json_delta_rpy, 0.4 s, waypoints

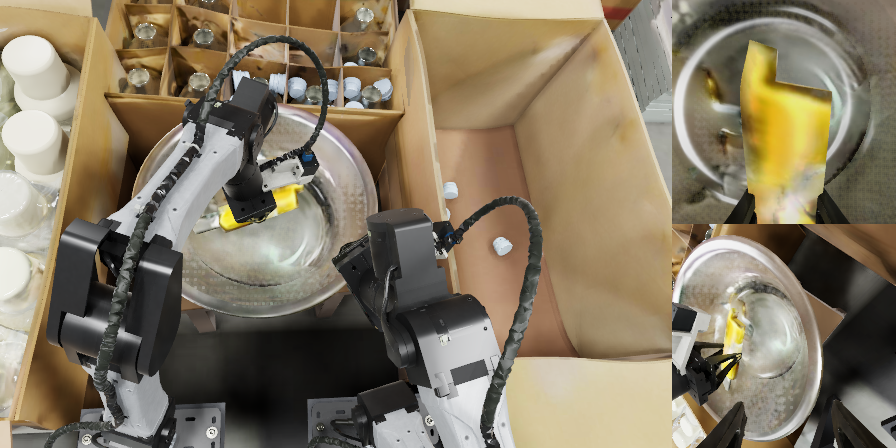R 199 -122 521, 51 12 -85, -67 -56 -48, 61. L 336 20 405, 0 -17 -99, -93 -36 6, 38. Camera 12 4 1143, 37 -14 -92, -5 -99 13

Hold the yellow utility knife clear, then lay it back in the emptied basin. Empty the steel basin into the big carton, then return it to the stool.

{"right": {"position": {"x": -23.4, "y": -9.1, "z": -19.0}, "rotation": {"roll": -3.2, "pitch": 7.3, "yaw": 0.9}, "grip": 0.66}, "left": {"position": {"x": 10.8, "y": -11.0, "z": -47.8}, "rotation": {"roll": 1.0, "pitch": -2.5, "yaw": 1.1}, "grip": 0.00}}
